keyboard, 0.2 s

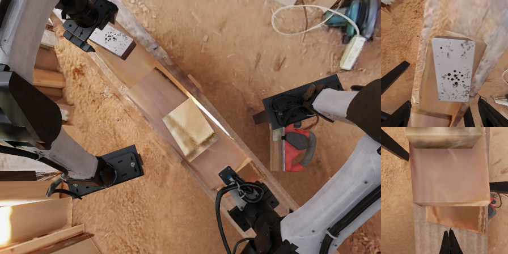R 93 617 -125, -24 93 28, 77 1 63, 0. L -258 604 271, -3 100 -3, 55 4 83, 84. Camera 717, -4 100 5, 100 4 0

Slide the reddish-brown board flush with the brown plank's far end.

R> f3 L> a1 f3 w5 q1 x1
